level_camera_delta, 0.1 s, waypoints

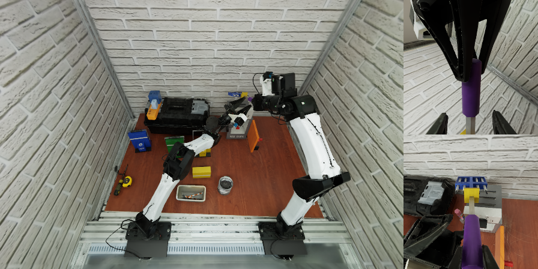R 243 472 562, -20 58 79, 98 12 15, 20. L 212 512 594, 75 -58 32, 66 72 -23, 46. Camera 885, 1 78 62, 100 -1 0

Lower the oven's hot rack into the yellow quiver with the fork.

R502500501501501499480 L517482508501501499499
